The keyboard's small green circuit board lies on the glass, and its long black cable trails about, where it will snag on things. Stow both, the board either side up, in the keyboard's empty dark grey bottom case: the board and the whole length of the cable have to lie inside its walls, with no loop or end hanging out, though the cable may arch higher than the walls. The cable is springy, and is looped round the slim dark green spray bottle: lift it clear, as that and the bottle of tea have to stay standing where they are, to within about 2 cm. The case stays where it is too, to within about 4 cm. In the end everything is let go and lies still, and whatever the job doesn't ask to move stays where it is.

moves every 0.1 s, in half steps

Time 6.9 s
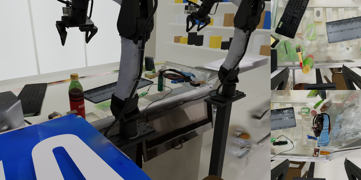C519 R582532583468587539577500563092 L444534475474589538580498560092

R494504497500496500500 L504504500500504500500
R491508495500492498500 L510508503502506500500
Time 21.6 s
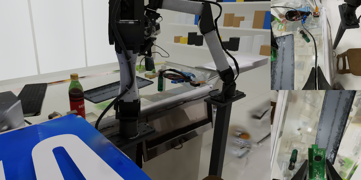C519 R508555538470595501419474552027 L517552506549566557562520424003

R467524544505498505500 L445524540509508513500
R458532547507498505500 L443520544513508514500
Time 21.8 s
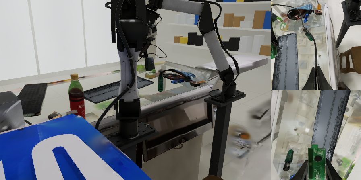C519 R505555540467594503420470552027 L513554509547566559561524424003

R449536554507498507500 L429518552516508516500
R467532542506498501500 L451514537511508511500
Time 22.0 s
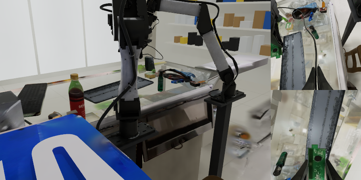C519 R502557543464593504421468552027 L509555512546565561560528425003

R467532542506498503500 L451518537511508511500
R458528545505496507500 L447520542513508512500
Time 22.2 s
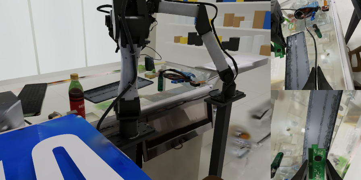C519 R499559546462592505422465552027 L504555515545564563557534425003

R452532551505496509500 L432526550513506512500
R454548553504496504500 L432540548507506511500
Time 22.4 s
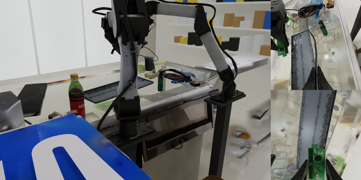C519 R495560550459591507423461551027 L498557519543563565556538426003

R452554549500494504500 L434548547505508511500
R455554543498494504500 L439552543503506508500
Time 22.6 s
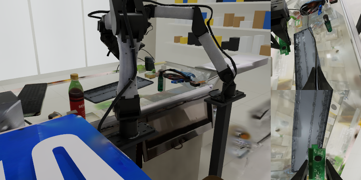C519 R491564554457590508424459551027 L493561523542563565554541426003

R457556539496492504500 L441558541501506506500
R457558537494492503500 L441560539499504506500
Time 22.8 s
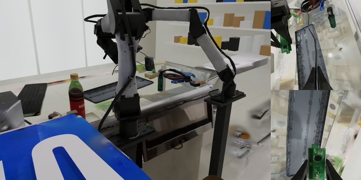C519 R488567557456589507425458551027 L489565526542563566552543426003

R458562535492492503500 L441566539500504504500
R469548525492492501500 L459548527
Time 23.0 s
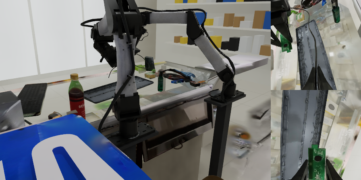C519 R486571560455589506425458551027 L485570529541563566551544426003

R471550525492492501500 L461552524496504502500
R465552526491492505500 L456554529
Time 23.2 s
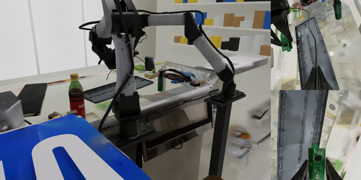C519 R484573560455589505424459551027 L483572530542564565550544425003

R460558532491492505500 L448564534498502504500
R468578529490492499500 L452582529494500501500
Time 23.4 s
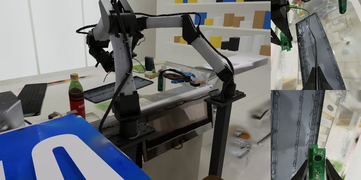C519 R481578563453588503425458551027 L478577534541564565549545425003

R473588525488492497500 L459588523492500499500
R480574516490492497500 L468574514490500497500
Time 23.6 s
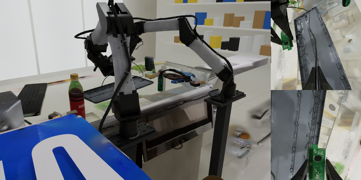C519 R479584565454589501424460552027 L476583536541565564548544424003

R487572511490494497500 L479576506488500497500
R489568507490494497500 L485570504491500495500
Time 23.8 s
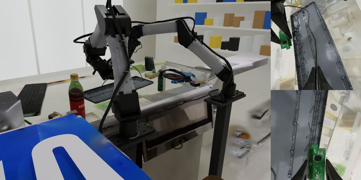C519 R478587566453588500424460552027 L475588536541566563548543424003

R495572505491496493500 L490572503491498495500
R504572504491496491500 L492560497489498495500
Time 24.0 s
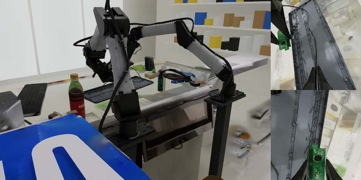C519 R477589566454589499424461552027 L474591537541566563548543423003

R504570504491496491500 L495556491489498493500
R504562504493496493500 L495556489489498493500
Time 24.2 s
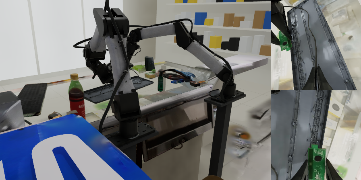C519 R477592566455589498424462552027 L474593538542566562548542423003

R506564503491496491500 L495560489487498492500
R508566501491496491500 L497560488487496492500
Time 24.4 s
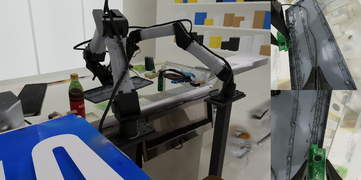C519 R477594566455589498423463552027 L474595538542567561548541422003

R510564501491496491500 L497554488489496495500
R510556503493496491500 L498550486489496495500
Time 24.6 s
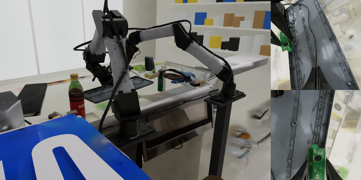C519 R477596566455590497423463552027 L473596539542566562548542423003

R510558503493496491500 L500556482485496492500
R510562503493496491500 L500560480483496492500
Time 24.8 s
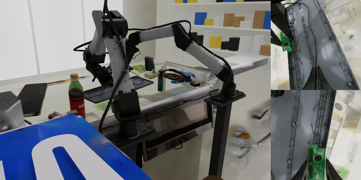C519 R477597566456590497423464552027 L473597539542567562548541423003

R510560503493496491500 L500560480485496492500
R510554501493496491500 L500552482487496492500
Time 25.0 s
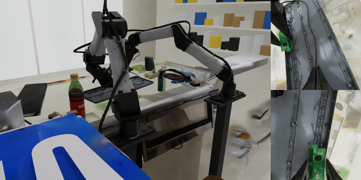C519 R476598566456590497423464552027 L473598539542567561548541422003

R512550503493496491500 L500546482487496492500
R510544503493498493500 L500546480487496492500
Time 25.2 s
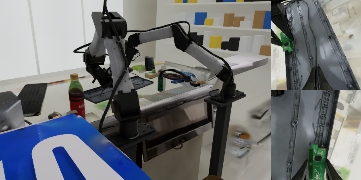C519 R477599566457590497422465552027 L473599539542567561548541422003

R510540503493498493500 L500544480487496492500
R510538503493496493500 L500542480487496492500
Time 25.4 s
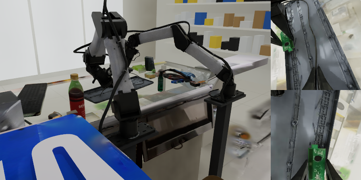C519 R477600566457590496422465552027 L473599539542567561548540422003

R510538501493496493500 L501544478487496492500
R508532503495498495500 L500536480489496495500
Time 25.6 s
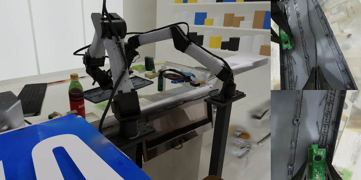C519 R478603566459591495421468553027 L474601538543568560549538422003

R502514500 L499522488492498497500
L498508496
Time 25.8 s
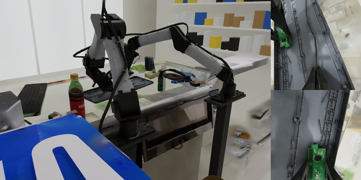C519 R478604566460591494421469553027 L474604536543569558550536421003

hold
hold
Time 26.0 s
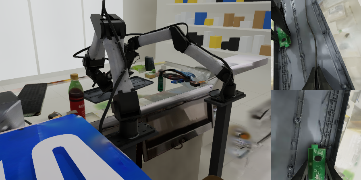C519 R478604566460591493421469553027 L474604536543569558550536421003

hold
hold
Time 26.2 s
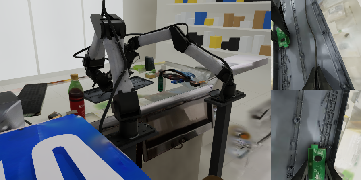C519 R478604566459591493421469553027 L474604536543569558550535421003

hold
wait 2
R502504500 L498502502
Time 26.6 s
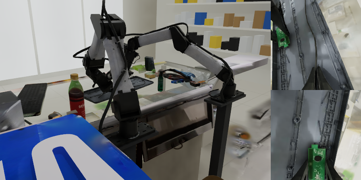C519 R478604566459591493421468553027 L474604536544569558550535421003

R502508500 L498506502
R502506500500500498515 L498506502500500500519
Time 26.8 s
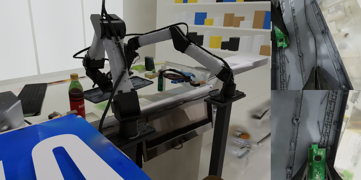C519 R477604566458591493421468553030 L474605536544569557550534421006

R504506498500500498515 L500502502500500500519
R506498499500500496509 L498490504502500500511
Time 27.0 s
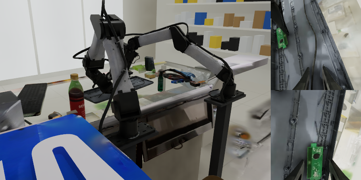C519 R477604567457590494422466552041 L474605536544569557550534421021

R510494497 L498482504
R514466500 L489454493
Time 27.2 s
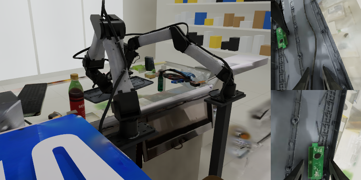C519 R478604566459591493421468553041 L474605535544570556551532420021

R520438502 L480426486
R525400509 L465390472509500505500
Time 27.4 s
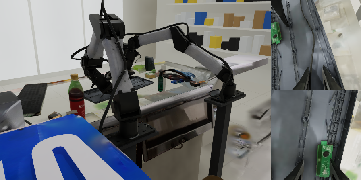C519 R482604565465593491419475553041 L473604531546572552553524419021

R526362515505500511500 L453354468519502510500
R527330523508500517500 L446334463525506513500
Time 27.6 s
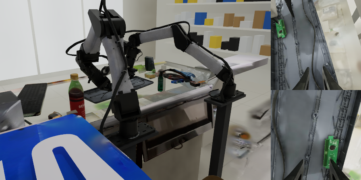C519 R486599565468594490418478553041 L469596526545573552555523420021

R509348523510500521500 L461370485527508513500
R512354520508500521500 L466380480527510513500
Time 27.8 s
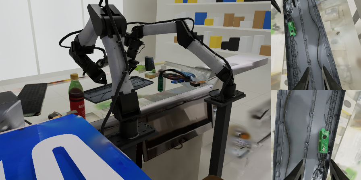C519 R487589567464593492420474553041 L465588523544572554555526421021

R521380512505500513500 L475394473519510508500
R527386511505500511500 L468386468521510511500
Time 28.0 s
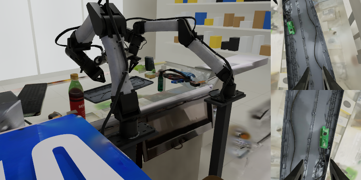C519 R490585566466594491419476553041 L464585520545573552555523420021

R513396514506500515500 L471396487527510513500
R507406511508500517500 L484414496527510513500
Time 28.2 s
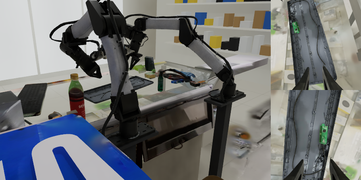C519 R491580568465593491419475554041 L459578517544572554555526420021

R501424506506498515500 L496438504521510511500
R502438504505498513500 L501448506519508508500
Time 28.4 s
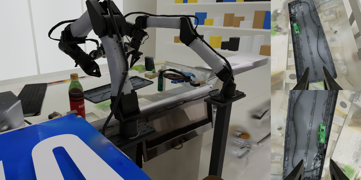C519 R492578568464593491419474553041 L459577516544571554553527420021

R499446506505500511500 L503450508517506508500
R497448506505500513500 L503454508517506508500
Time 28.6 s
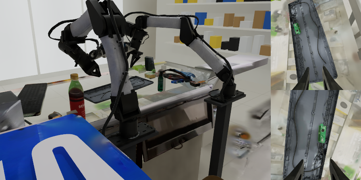C519 R492578567464593491419474553041 L459577516544571554553528420021

R497448506505500513500 L503454508517504508500
R497450506505500511500 L503454508515504508500
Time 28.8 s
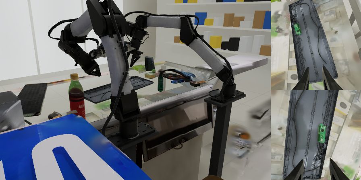C519 R492576568463593492419473553041 L459575517544571555552530420021

R497454506505500511500 L503460506513504506500
R500466504503500508500 L501474506510504503500
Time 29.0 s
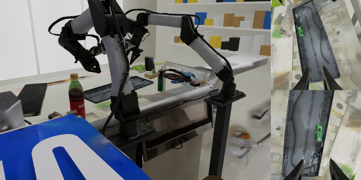C519 R491574568461592493420470552041 L459572517543570557551533421021

R500482502 L502490504
hold
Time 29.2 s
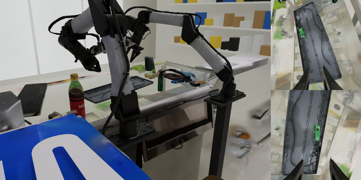C519 R492570568459591493421468552041 L459571518544568558550535421021

R498510500
R498510500
R498510500
R500510500
R500510500
R500510500
R500510500
R500510500
R500510500
